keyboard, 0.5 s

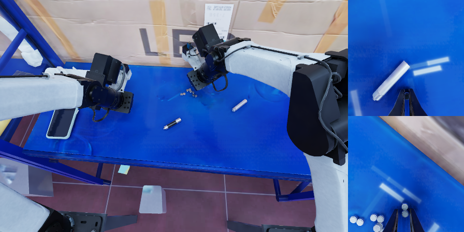R 62 541 420, -23 91 35, 84 1 55, 18. L -187 541 337, 10 90 41, 97 0 -25, 8. Camera 556, -3 89 46, 100 4 0

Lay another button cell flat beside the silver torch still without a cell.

R> a1 r5 w1 i1 j1 x14 L> d1 r3 w2 i1 z11
